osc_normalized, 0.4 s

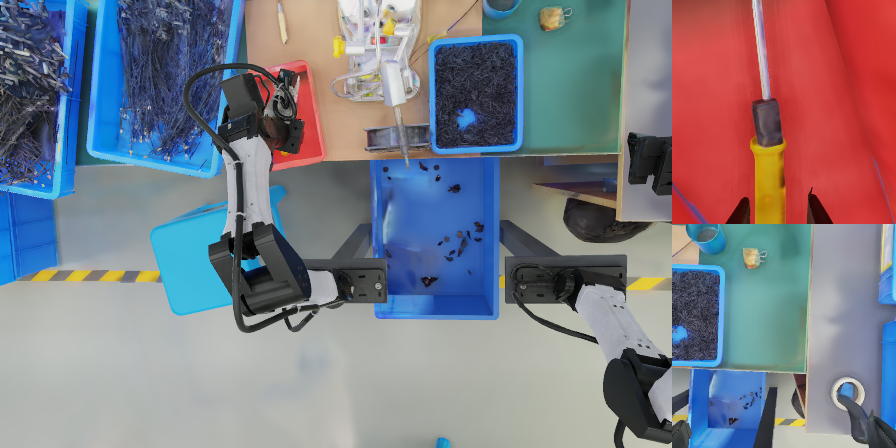R 270 -270 323, 47 0 -88, 2 -100 1, 92. L 326 311 28, 10 -9 -99, -27 -96 6, 28. Camera 257 61 1032, -12 16 -98, -4 -99 -16

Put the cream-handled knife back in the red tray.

[0.000, 0.000, 0.000, 0.000, 0.000, 0.000, -1.00, 0.246, 0.016, 0.270, 0.009, -0.074, 0.112, 0.38]
